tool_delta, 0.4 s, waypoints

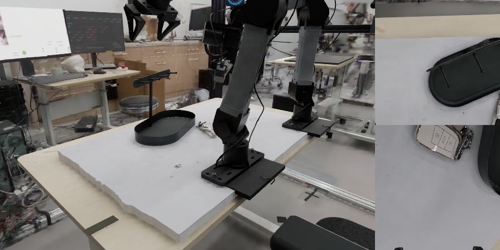R 123 190 924, -16 99 5, -94 -17 29, 55. L -110 9 740, -38 86 35, 69 1 72, 92. Camera 327, 0 34 94, 100 0 0

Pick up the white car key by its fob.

R567521539508495437492
